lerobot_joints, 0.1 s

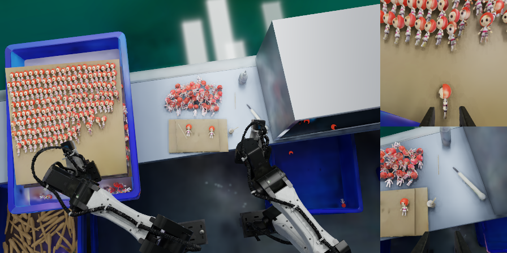R joints 24 53 34 -33 18 31, 257 -109 135, 67 -4 -74, -20 -97 -12, 26. L joints 54 83 63 -42 20 36, 252 412 157, 54 15 -83, 23 -97 -2, 26. Camera 29 110 1413, 23 -3 -97, -15 -99 0
{"right_j1.pos": 24.0, "right_j2.pos": 52.6, "right_j3.pos": 34.1, "right_j4.pos": -32.5, "right_j5.pos": 18.2, "right_j6.pos": 31.4, "right_grip.pos": 28, "left_j1.pos": 54.2, "left_j2.pos": 82.9, "left_j3.pos": 62.9, "left_j4.pos": -41.9, "left_j5.pos": 20.5, "left_j6.pos": 35.7, "left_grip.pos": 28}

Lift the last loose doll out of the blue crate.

{"right_j1.pos": 4.8, "right_j2.pos": 37.2, "right_j3.pos": 27.9, "right_j4.pos": -42.9, "right_j5.pos": 1.7, "right_j6.pos": 11.9, "right_grip.pos": 28, "left_j1.pos": 54.2, "left_j2.pos": 82.9, "left_j3.pos": 62.9, "left_j4.pos": -41.9, "left_j5.pos": 20.5, "left_j6.pos": 35.7, "left_grip.pos": 28}
